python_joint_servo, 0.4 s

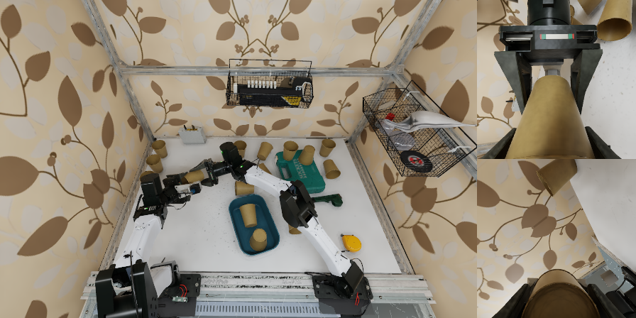R joints 45 152 132 -2 -58 108, 372 254 155, -23 95 -19, -55 -29 -78, 58. L joints 10 63 33 -1 33 79, 340 275 171, 80 -40 -44, -56 -27 -78, 67. Camera -118 63 883, 63 1 -78, 1 -100 0
right.servo_j([0.780, 2.646, 2.303, -0.029, -1.009, 1.890])
right.gripper.move(0.058)
left.servo_j([0.178, 1.105, 0.579, -0.015, 0.580, 1.374])
left.gripper.move(0.067)

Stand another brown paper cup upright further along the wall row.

right.servo_j([0.779, 2.646, 2.303, -0.029, -1.004, 1.890])
right.gripper.move(0.074)
left.servo_j([0.178, 1.110, 0.572, 0.004, 0.567, 1.375])
left.gripper.move(0.059)
